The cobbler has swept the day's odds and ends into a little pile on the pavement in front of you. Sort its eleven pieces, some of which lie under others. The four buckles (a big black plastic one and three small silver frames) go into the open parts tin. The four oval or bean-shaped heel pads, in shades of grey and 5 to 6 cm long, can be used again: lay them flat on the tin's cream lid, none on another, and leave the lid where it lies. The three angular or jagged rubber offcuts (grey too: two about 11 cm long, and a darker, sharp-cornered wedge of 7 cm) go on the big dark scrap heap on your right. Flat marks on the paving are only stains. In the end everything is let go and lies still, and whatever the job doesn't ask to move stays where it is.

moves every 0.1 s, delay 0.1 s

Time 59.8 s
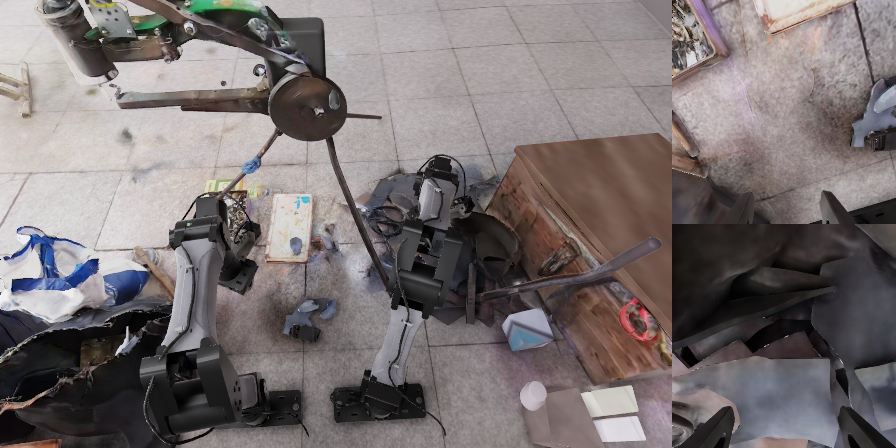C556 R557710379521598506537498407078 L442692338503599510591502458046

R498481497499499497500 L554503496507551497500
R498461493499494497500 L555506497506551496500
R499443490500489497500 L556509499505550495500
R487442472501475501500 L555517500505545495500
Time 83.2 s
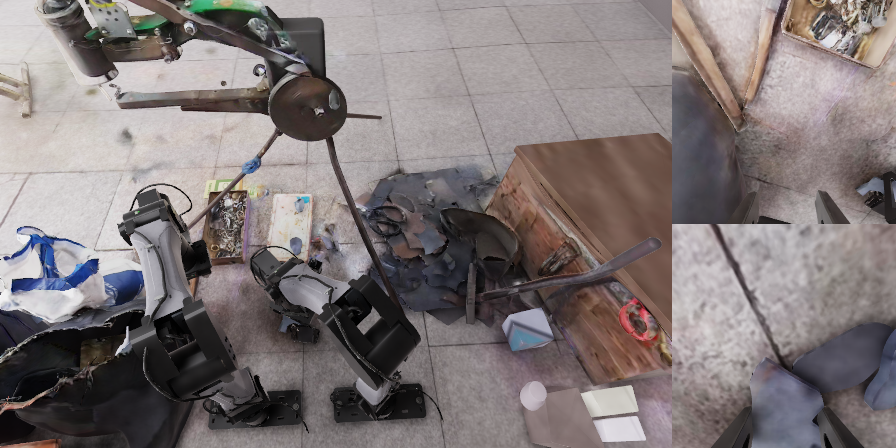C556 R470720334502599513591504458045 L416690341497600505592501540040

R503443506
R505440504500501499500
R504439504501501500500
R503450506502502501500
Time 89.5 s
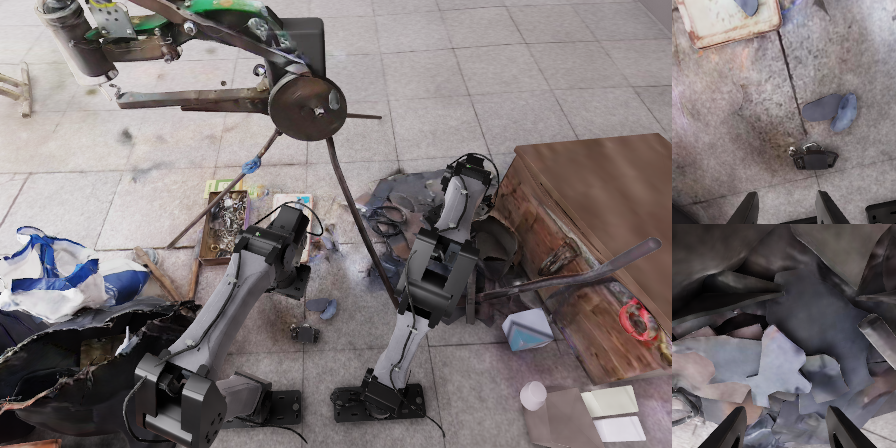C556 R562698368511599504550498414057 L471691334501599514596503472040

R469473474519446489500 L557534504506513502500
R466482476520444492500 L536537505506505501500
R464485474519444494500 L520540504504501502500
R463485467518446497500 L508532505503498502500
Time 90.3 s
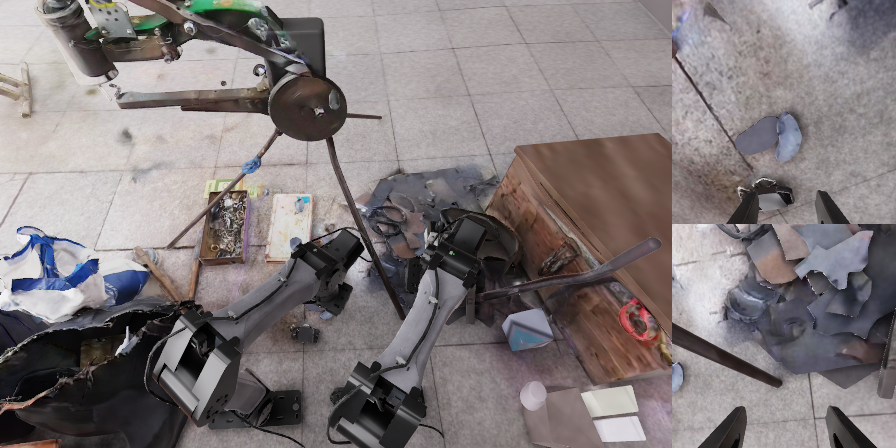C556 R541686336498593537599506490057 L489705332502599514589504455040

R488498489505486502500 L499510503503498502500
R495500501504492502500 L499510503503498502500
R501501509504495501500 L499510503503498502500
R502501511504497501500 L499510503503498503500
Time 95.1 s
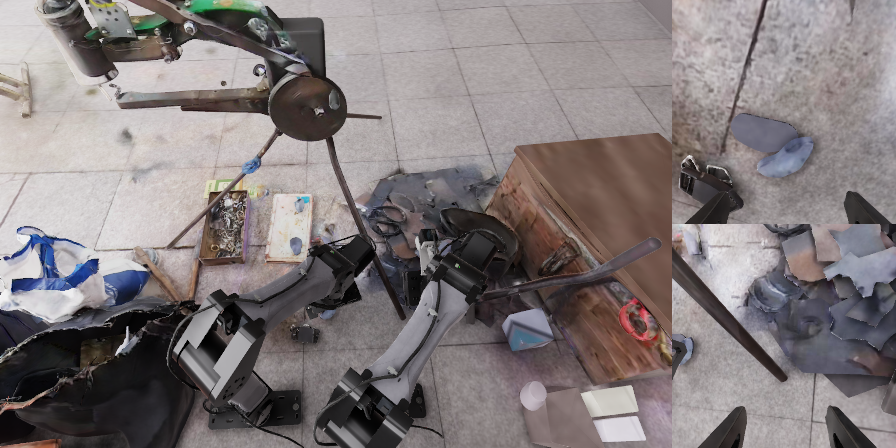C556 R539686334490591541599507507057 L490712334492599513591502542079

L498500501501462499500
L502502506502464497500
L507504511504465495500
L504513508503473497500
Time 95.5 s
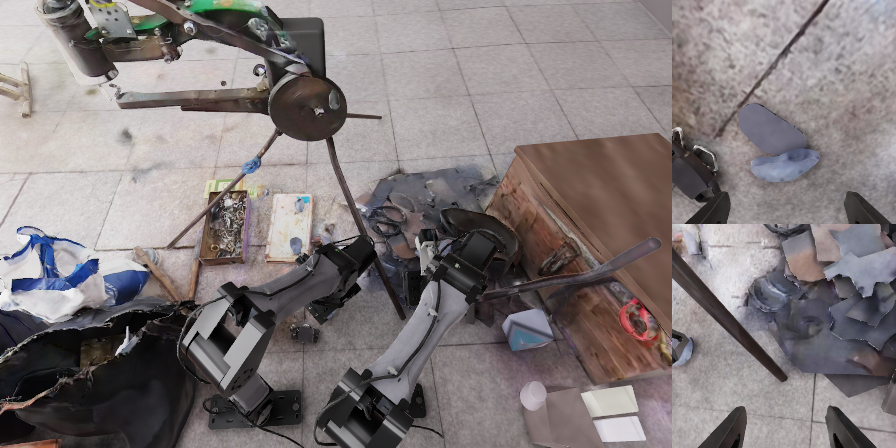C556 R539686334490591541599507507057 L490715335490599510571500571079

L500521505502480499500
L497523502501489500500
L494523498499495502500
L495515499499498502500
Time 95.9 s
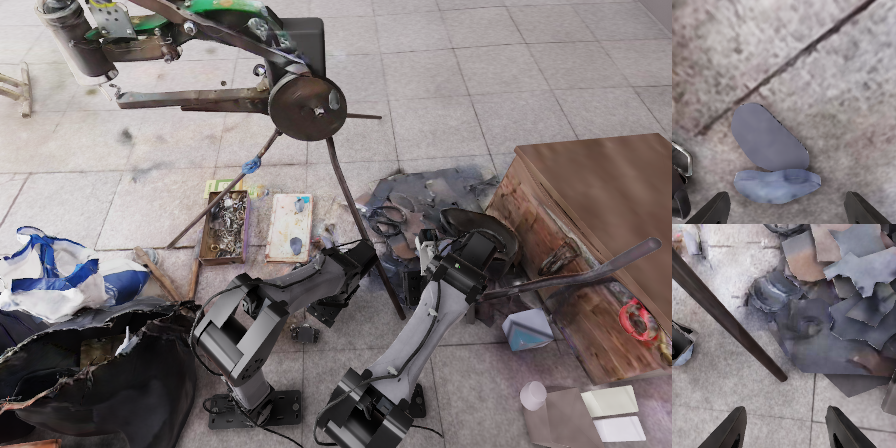C556 R539686334490591541599507507057 L490722335489599509557499582079

L495509500
L495504499499499502500
L494502498499499503500
L494502498
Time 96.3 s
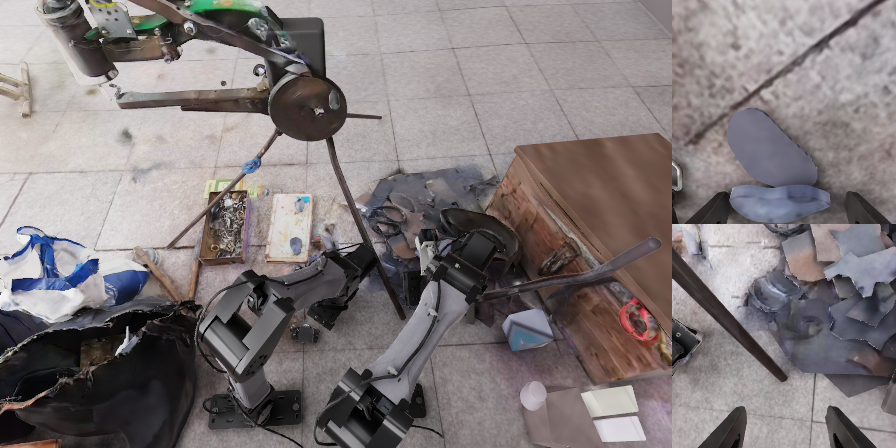C556 R539686334490591541599507507057 L490724335489599509556499583079

L494502498
L494502498
L494502498
L494502498
L494502498
L494502498
L494502498
L494502498
L494502498
L494502498
L494502498
L494502498
L494491498
L494479498
L491477499500500502500
L489475501500500501500
L489488500
L491501499
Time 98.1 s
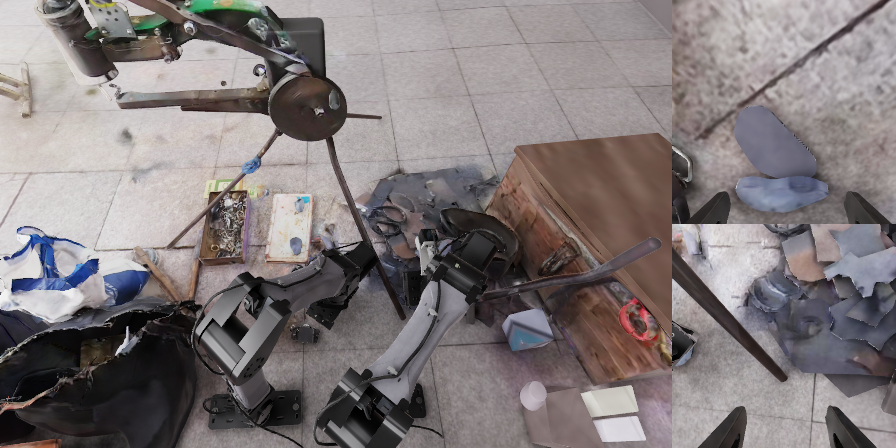C556 R539686334490591541599507507056 L490722335489599509556499583079

L491508498
L491510499
L493508500499500502500
L493505500
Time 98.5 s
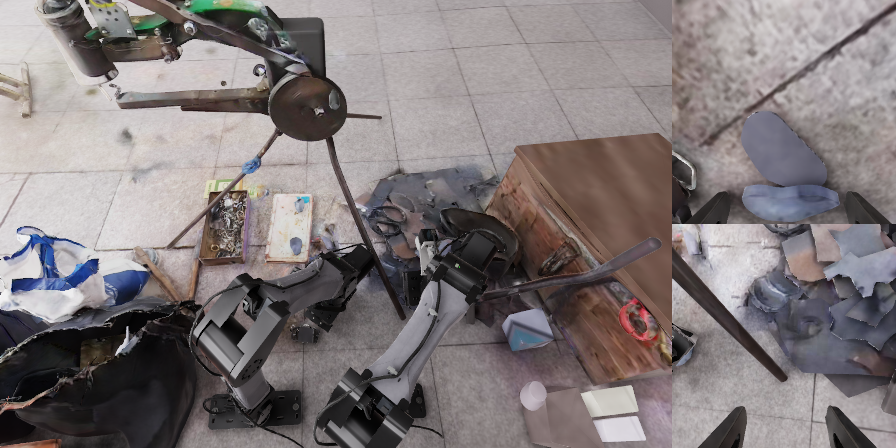C556 R539686334490591541599507507056 L489724335489599509555499583079

L495503501498500503500
L498503502498500503500
L498502502498500503500
L497502502
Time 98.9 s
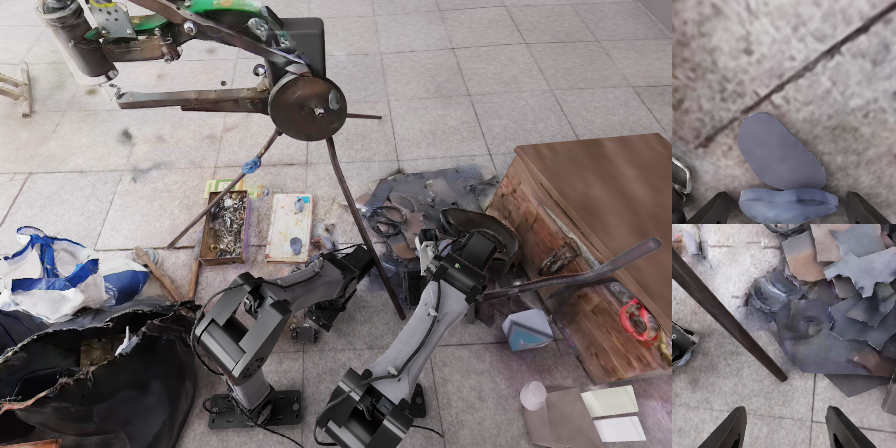C556 R539686334490591541599507507056 L489724335488599509555499583079

L497502502
L497502502
L497502502
L497502502
L497502501
L497502500
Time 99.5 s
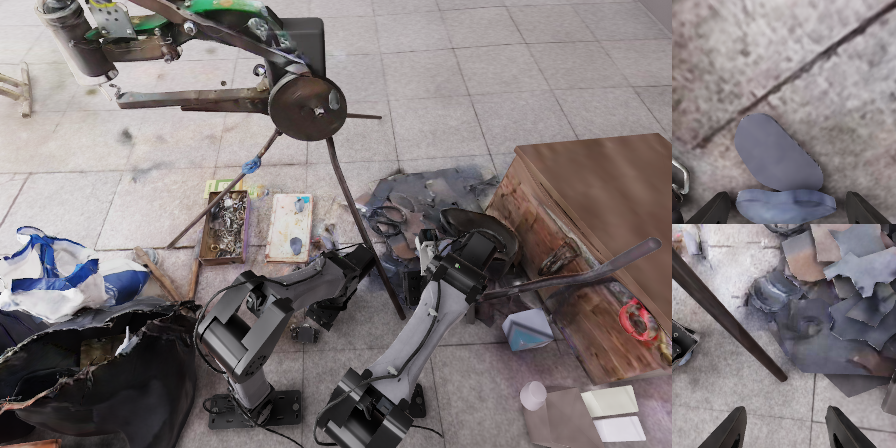C556 R539686334490591541599507507056 L489724335488599508555500583079

L497502500
L497502500
L497502499
L497502499
L496502499
L497502499499500501495
L496502499499500501495
L496502499499500501490
L497502499499500501490
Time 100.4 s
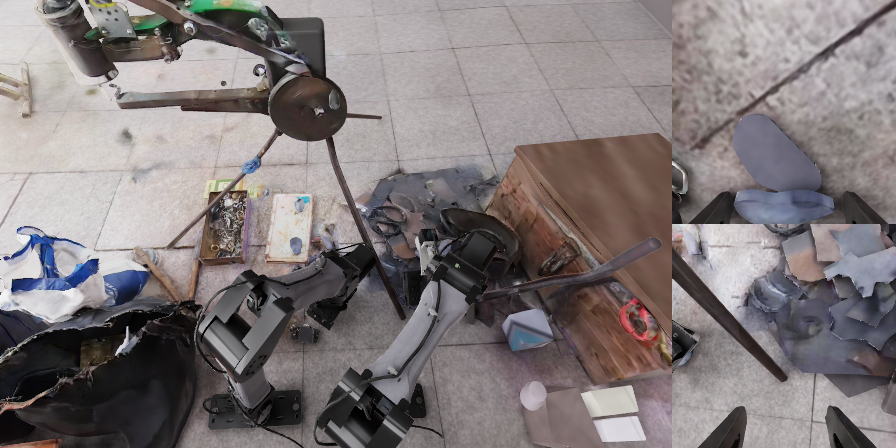C556 R539686334490591541599507507056 L489724335487599509555500583073

L497502499499500501490
L497502499499500501490
L497502499499500501490
L497502498499500501490
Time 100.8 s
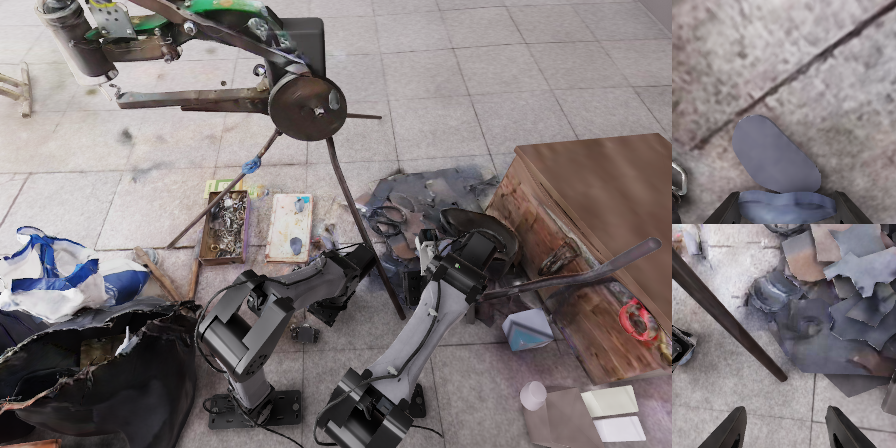C556 R539686334490591541599507507056 L489724336487599509555500583061

L497502498499500501495
L497502498499500501495
L496492497498500501495
L495481496498500501505
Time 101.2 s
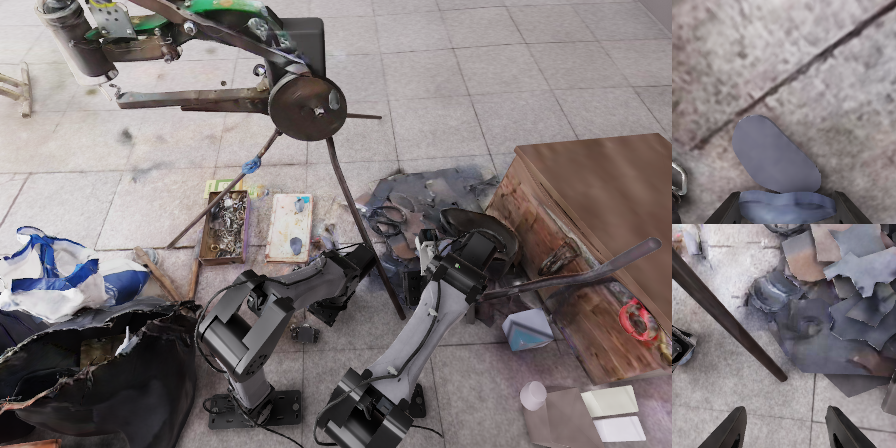C556 R539686334490591541599507507056 L489724336487599509555500583061

L493471494497500502500
L491462491496500503500
L490448491497500502500
L489438489497501502500
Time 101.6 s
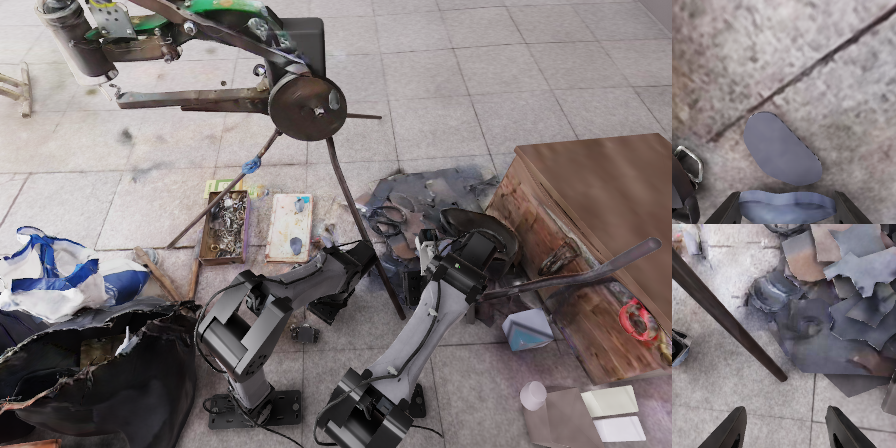C556 R539686334490591541599507507056 L489720335485599506555503583061

L490430490498501501500
L491428490499501501500
L493441493500501499500
L494454495501500498500
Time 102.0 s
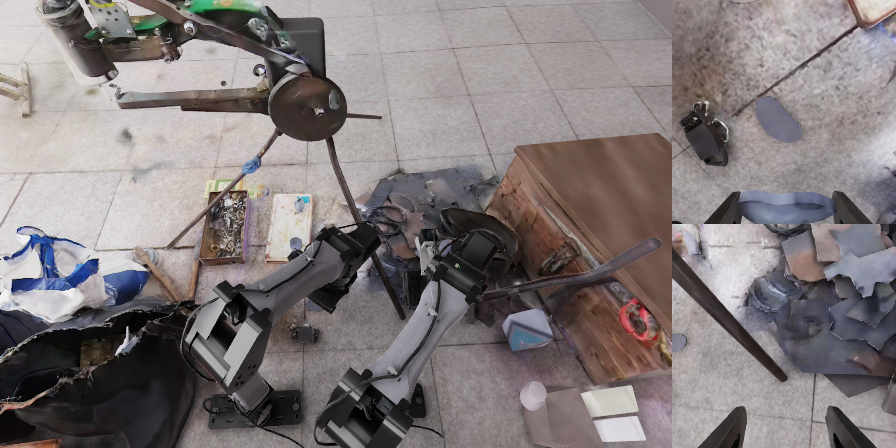C556 R539686334490591541599507507056 L490703337487599508555500583061

L493477494499500500500
L494493494
L494496494
L495495494
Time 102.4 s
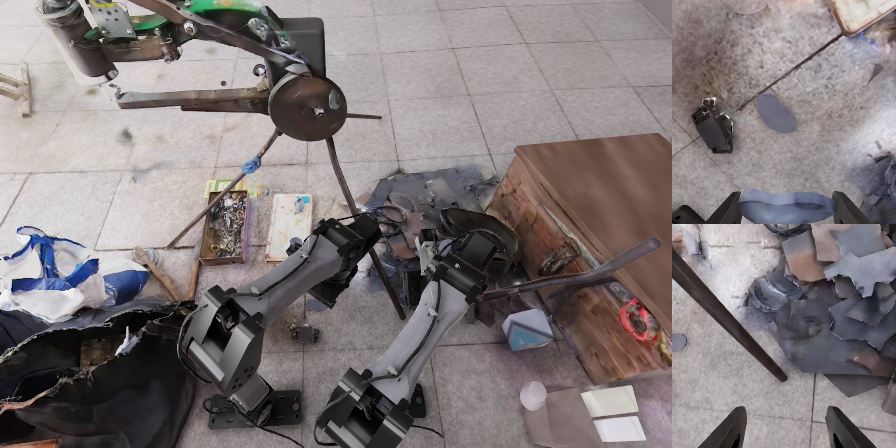C556 R539686334490591541599507507056 L490698337487599509555500583061

L495495494
L495495494
L495495494
L495495494
L495495494
L495495494
L495495495
L497496496
L498498498
hold
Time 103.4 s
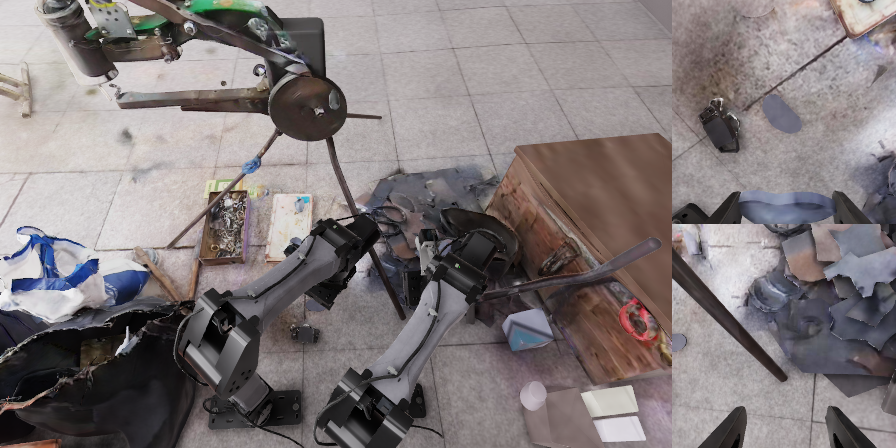C556 R539686334490591541599507507056 L489697336487599508555500583061

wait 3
L500495511501510501500
L499492523503519503500
L491493543504532506500
L486495561506542510500
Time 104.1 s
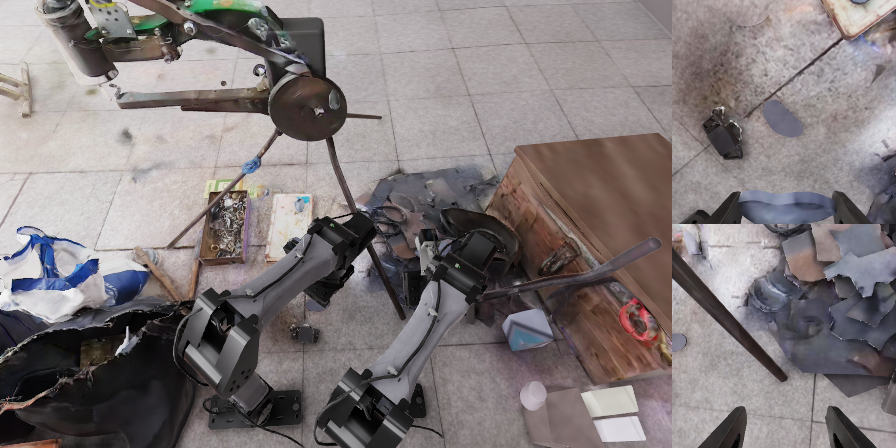C556 R539686334490591541599507507056 L487697338487599509563502578061

L479501580508550514500
L477504593511556515500
L476502600514557514500
L477499604517556513500
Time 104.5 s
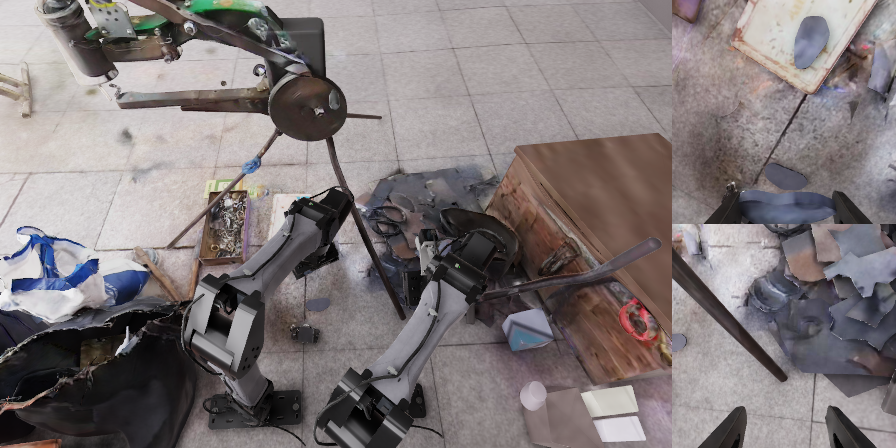C556 R539686334490591541599507507056 L476698355481597515589510545061

L483501601518548509500
L489505599517540504500
L496510594514526501500
L501514590512515498500
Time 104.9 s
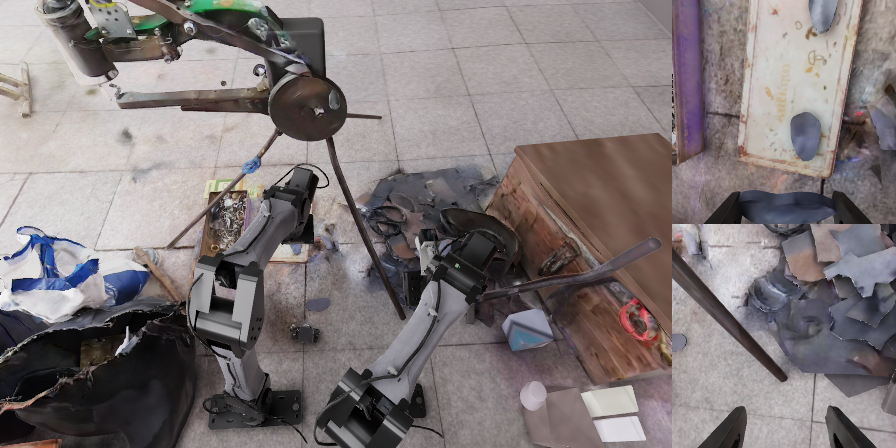C556 R539686334490591541599507507056 L463703377483594528598516507061

L506517579512508497500
L508520568511504496500
L507525547508502497500
L507528532506501497500
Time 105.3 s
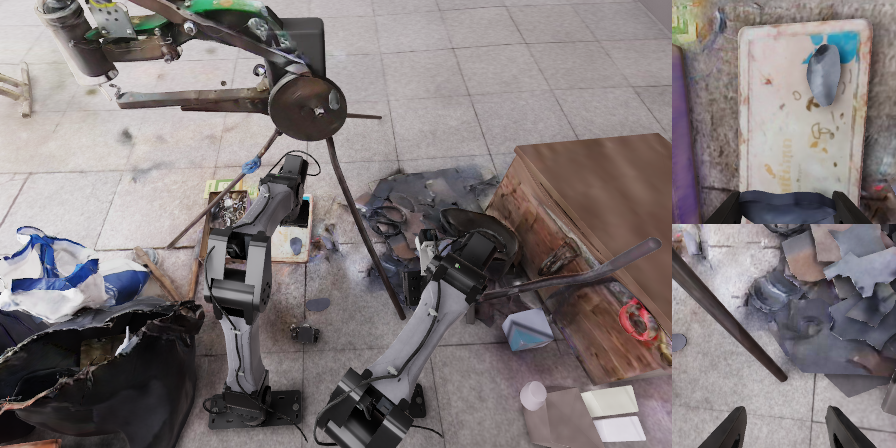C556 R539686334490591541599507507056 L461711394484594531599516500061

L507521523506501497500
L507516521506501497500
L507513519505501498500
L506512517505500498500
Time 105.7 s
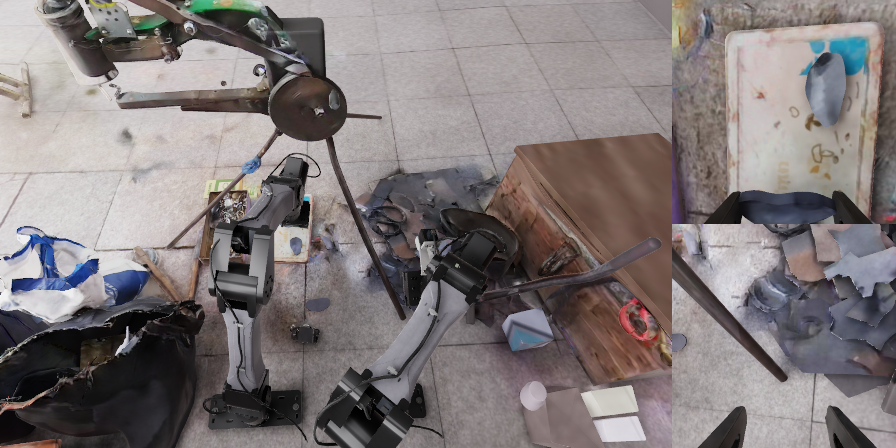C556 R539686334490591541599507507056 L461716396485594531599516500061

L506510517505500498514
L506508517505500498511
L506508517505500498506
L506508517505500498500
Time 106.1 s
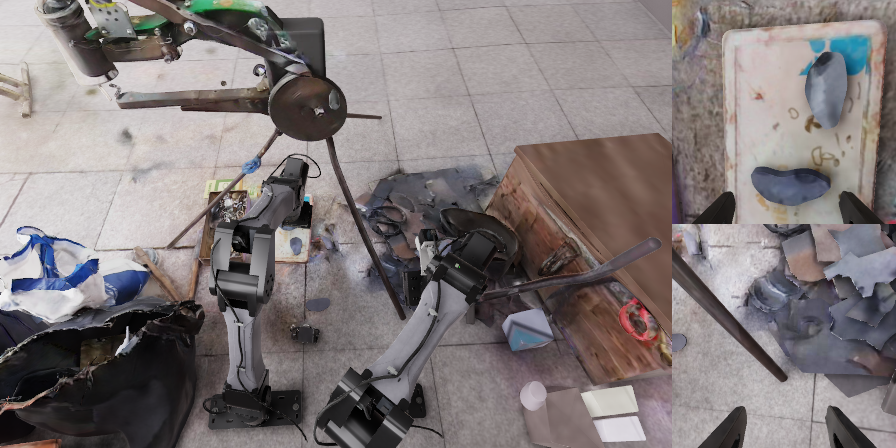C556 R539686334490591541599507507056 L461716396485594531599516500072

L506508517505500498500
L506508517505500498500
L506494513505500498500
L505478509505500498500
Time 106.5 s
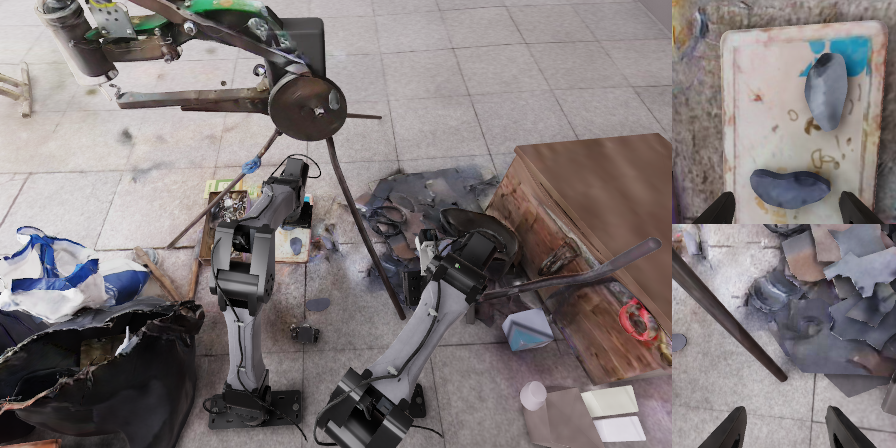C556 R539686334490591541599507507056 L461717397485594531599516500072

L507467491503499497500
L509460475501498497500
L514454449500508497500
L519453428498517497500
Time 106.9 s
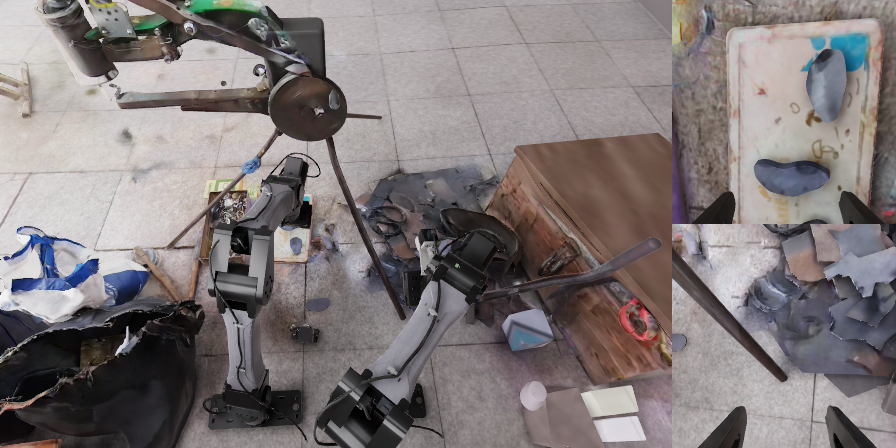C556 R539686334490591541599507507056 L461713394485594530599516500072

L526462420494534496495
L530471425491547495495
L526482434488553497492
L522489437486554499494
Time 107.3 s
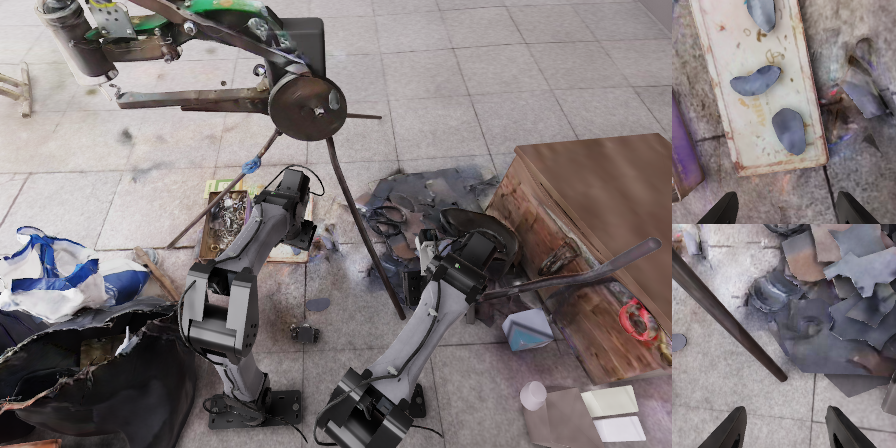C556 R539686334490591541599507507056 L467701371496596528595513470066

L519490439485554501493
L517489438485554502495
L517483444488553504493
L518477449492552505495
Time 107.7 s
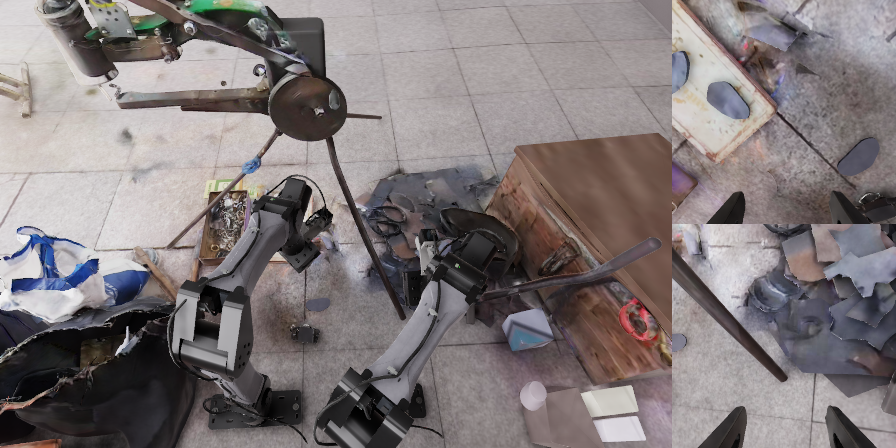C556 R539686334490591541599507507056 L471699356505599514568507427057

L520488450493548505494
L521499451494544504500
L519512466498529501500
L514524479501515499500
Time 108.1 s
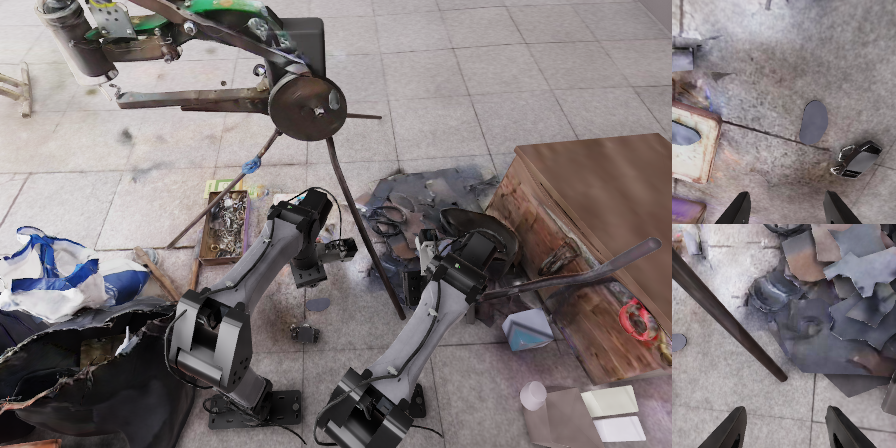C556 R539686334490591541599507507056 L479698343503600504527503404051

L508520489502506498500
L507512495503503497500
L507505499503502497500
L506503499501501498500
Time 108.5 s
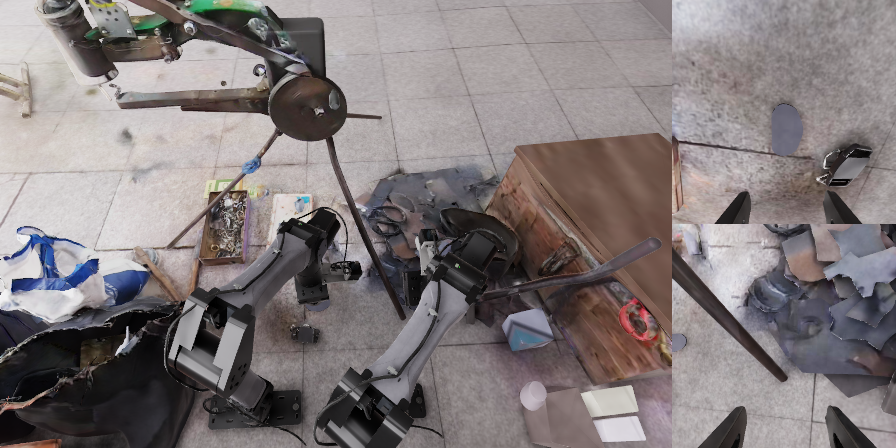C556 R539686334490591541599507507056 L479706338501600500519499402051

L506501500
L506500499
L506500499
L505500499
L505500499
L505500499
L505500499
L505500499
L505500498
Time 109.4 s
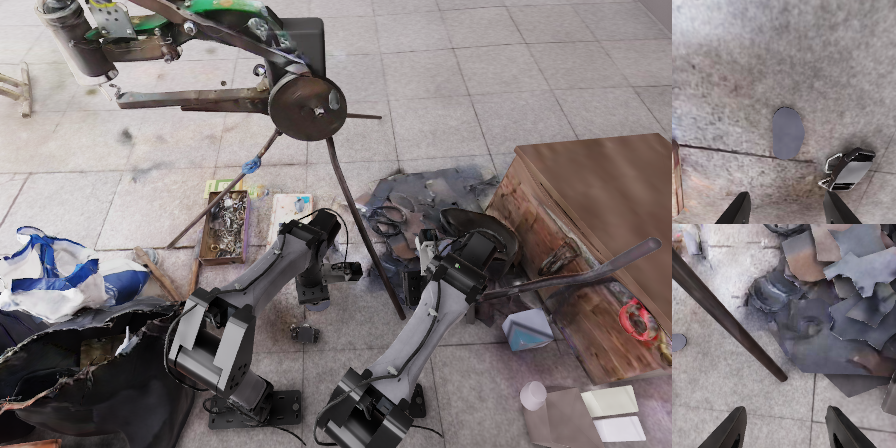C556 R539686334490591541599507507056 L480707338501600500518500402051

L503500498
L502500498
L501500498
L501500498
L501500498
L501500498
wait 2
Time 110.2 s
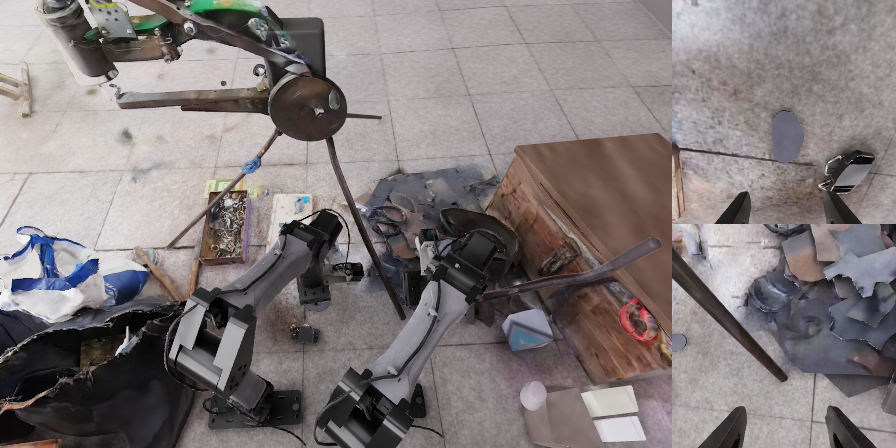C556 R539686334490591541599507507056 L481707338502600501517500402051

hold
hold
hold
L504505505503500498500
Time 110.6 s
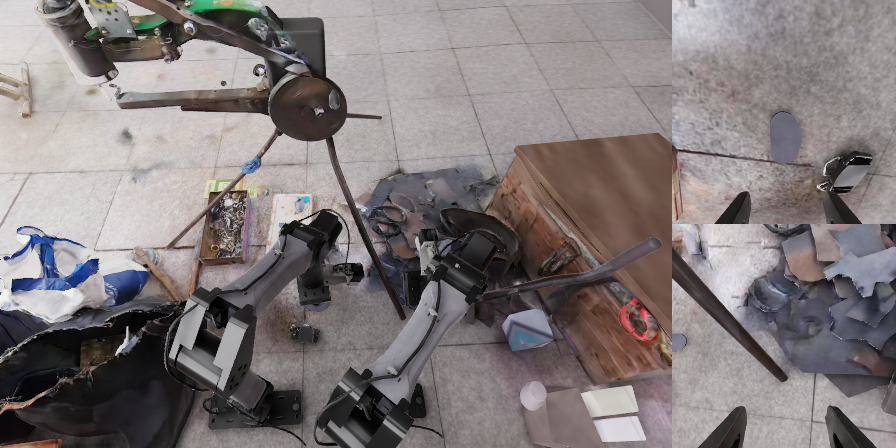C556 R539686334490591541599507507056 L481707338502600500517500402051

L508511509505500497500
L509521509504500497500
L510528509504500498500
L508531507
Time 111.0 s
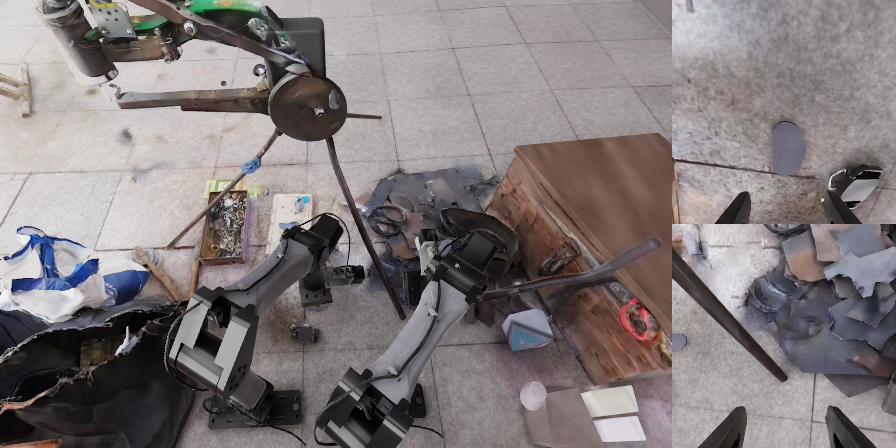C556 R539686334490591541599507507056 L482711338504600503517502402051

L505533505501500500500
L502528505
L501525504500499500500
L500518503499499501500
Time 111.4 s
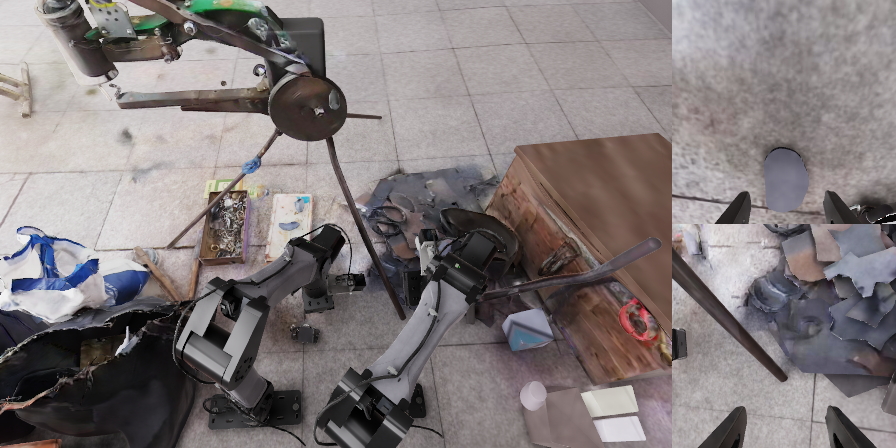C556 R539686334490591541599507507056 L483720338504600503517502401051

L499514501
L499509500
L498507499498500501500
L499505500
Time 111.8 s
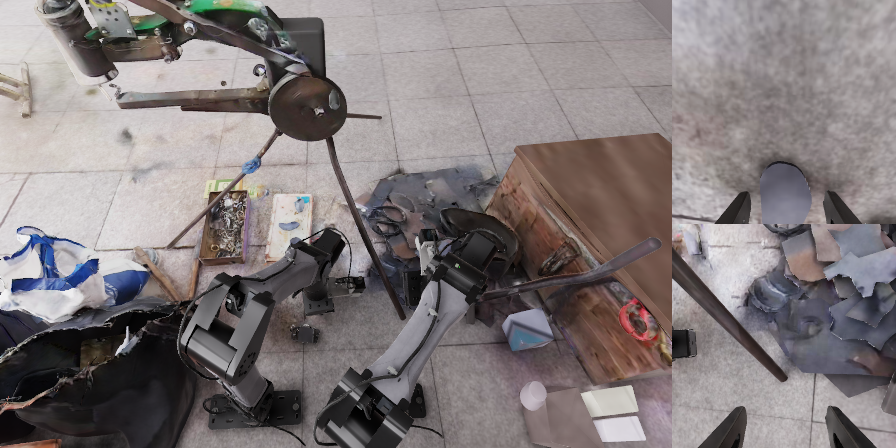C556 R539686334490591541599507507056 L483724338504600502517502402051

L499504500
L499504501
L499504501
L499504501
L499504501
L499504501
L499503501
hold
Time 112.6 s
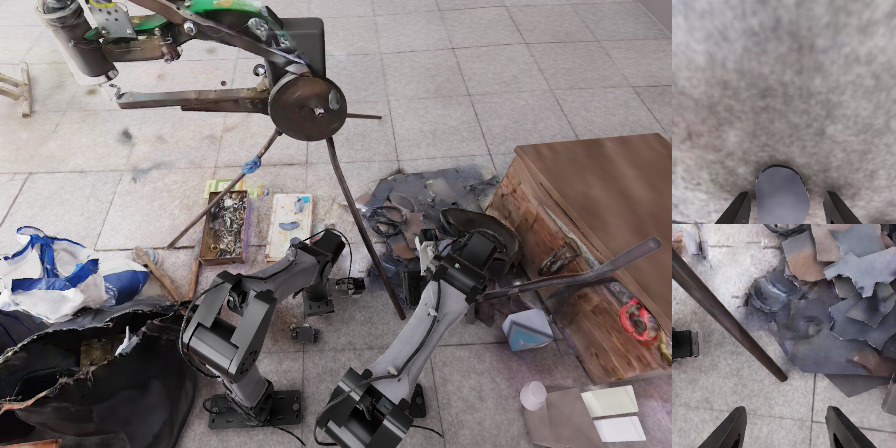C556 R539686334490591541599507507056 L482724337504600501517500402051

hold
hold
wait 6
L500501501500500501495
L500501501500500501495
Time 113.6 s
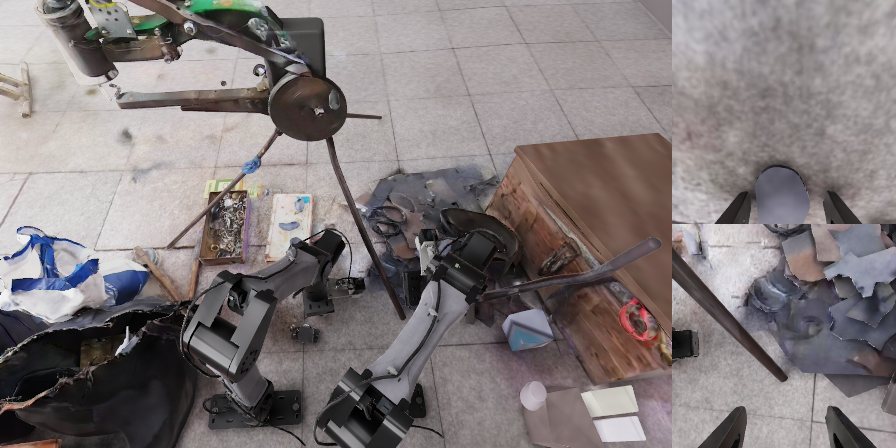C556 R539686334490591541599507507056 L482724337503600501517500402050

L500501501500500500490
L499501501500500500490
L499501501501500501490
L500501500501500501490
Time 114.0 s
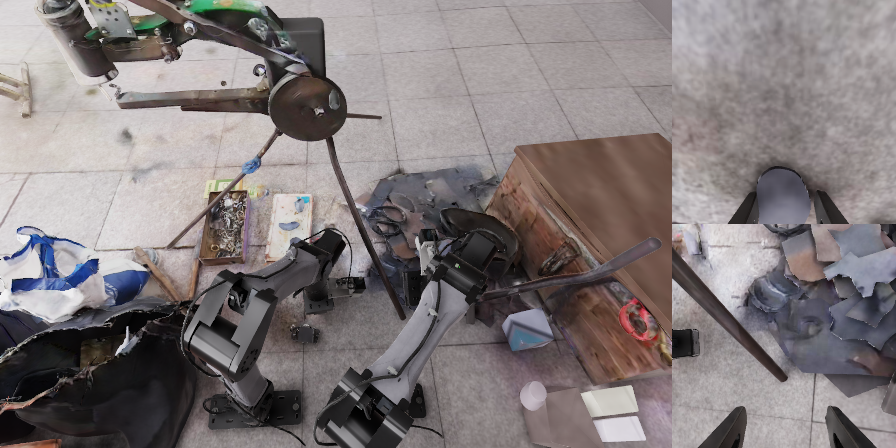C556 R539686334490591541599507507056 L483724337504600501517500402037

L499501500501500501490
L498501501501500501490
L498501501501500501495
L498501501501500501495
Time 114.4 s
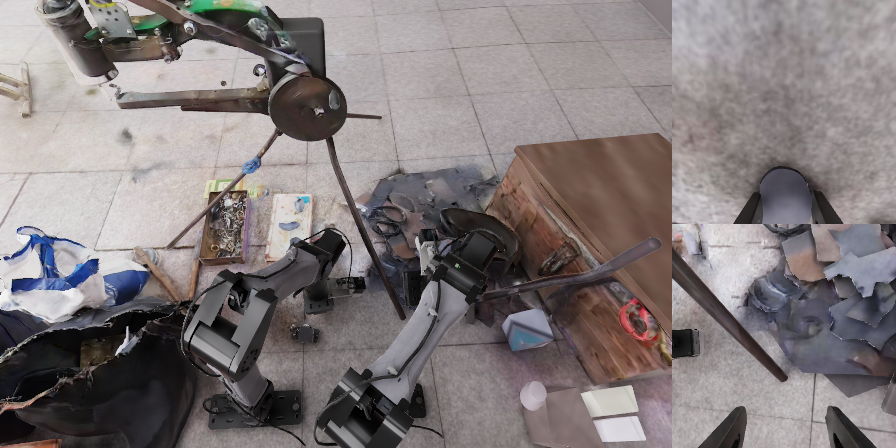C556 R539686334490591541599507507056 L483724337504600501517500402034

L497491500500500501495
L497480499500500501505
L495471495499500502500
L494462492498500503500
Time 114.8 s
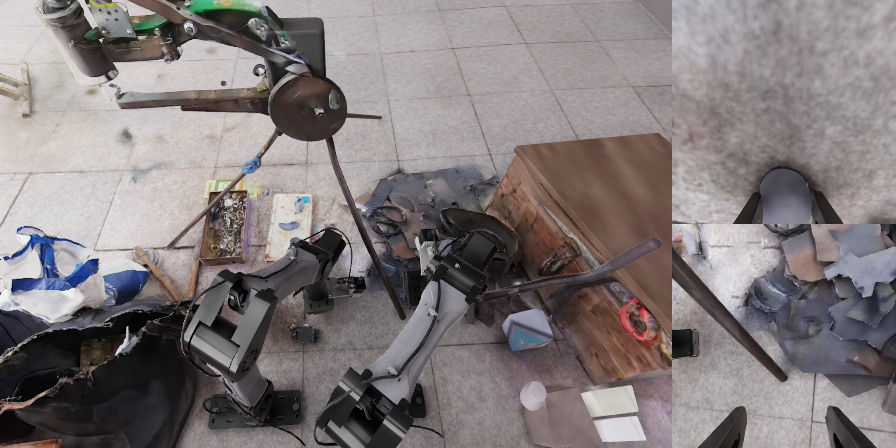C556 R539686334490591541599507507056 L483724337503600500517499402034

L492450489498500503500
L490440487498500503500
L490434489
L491432489499500502500
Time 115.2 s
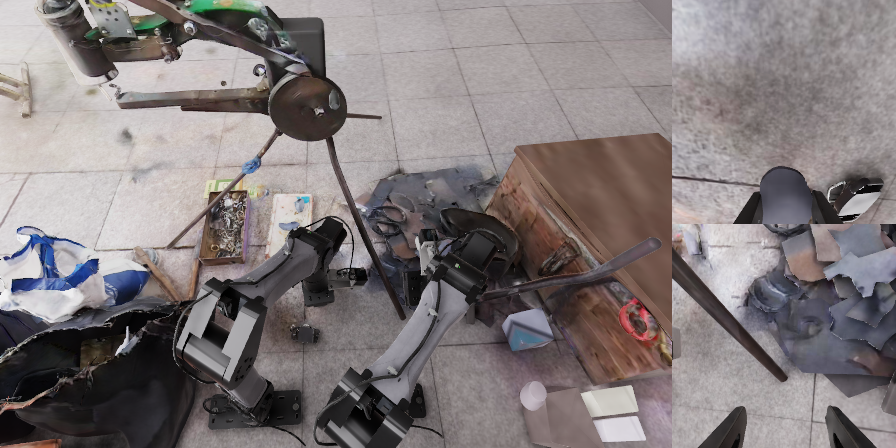C556 R539686334490591541599507507056 L483711338503600499518499402034

L493444493501500501500
L494456495502500500500
L493480494
L494496494499500502500
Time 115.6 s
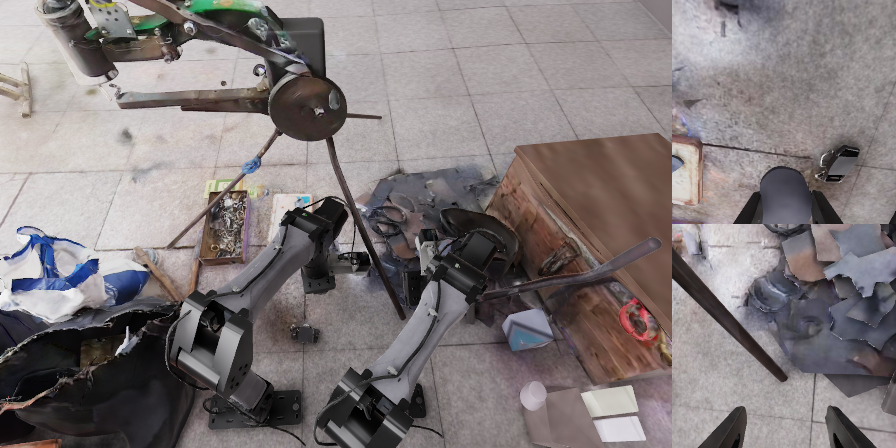C556 R539686334490591541599507507056 L484698339504600502518501402034

L494498494
L494498494
L494498494
L494498494
L494498494
L494498494
L494498494
L495498494
L495498495
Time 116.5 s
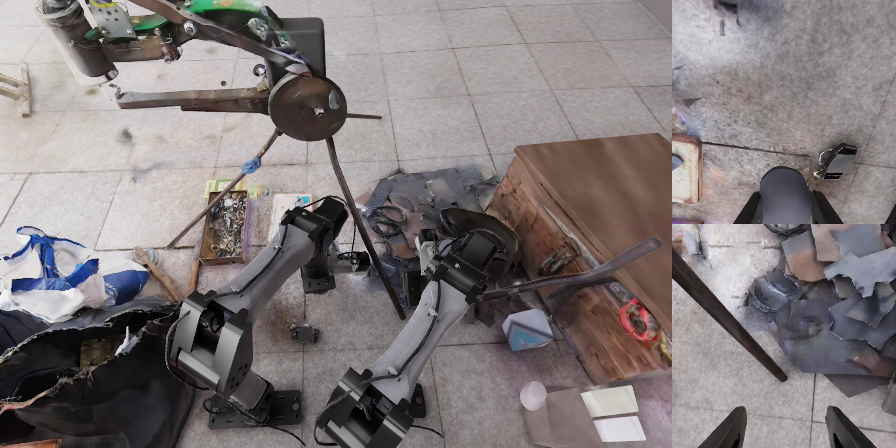C556 R539686334490591541599507507056 L484697339504600501518500402034

L497497497
L497497499
L498496499
L498496499
L498496499
L498496500
L498496500
L499497500
L499497500
L499496500
L499496500
L496493505505493498500
L493489511508485496500
